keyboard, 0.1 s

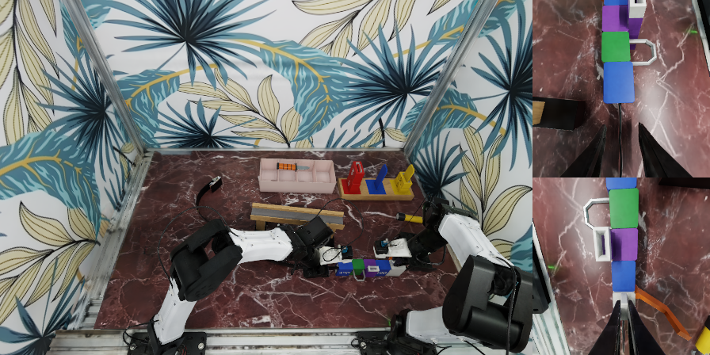R 399 788 323, -21 98 -1, 2 1 100, 8. L 190 830 320, 56 83 -1, -2 0 -100, 41. Camera 865, 1 77 63, 100 -1 0

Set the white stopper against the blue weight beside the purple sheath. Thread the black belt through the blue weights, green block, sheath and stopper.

R> x8 L> a13 r1 l1
